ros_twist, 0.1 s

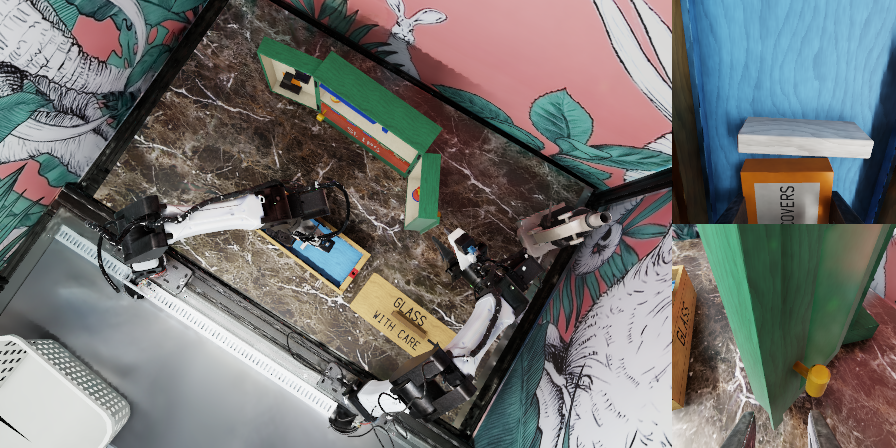R 415 -262 155, 31 87 -38, 94 -33 0, 29. L 263 43 66, -1 -10 -100, -100 1 1, 46. Camera 203 -116 1229, 10 7 -99, 53 -85 0

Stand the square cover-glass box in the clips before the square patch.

right_twist: {linear: {x: 0.000, y: 0.000, z: 0.000}, angular: {x: 0.00, y: 0.00, z: 0.00}}
right_gripper: {position: 0.030}
left_twist: {linear: {x: 0.116, y: 0.068, z: 0.135}, angular: {x: -0.38, y: -0.42, z: 0.65}}
left_gripper: {position: 0.040}
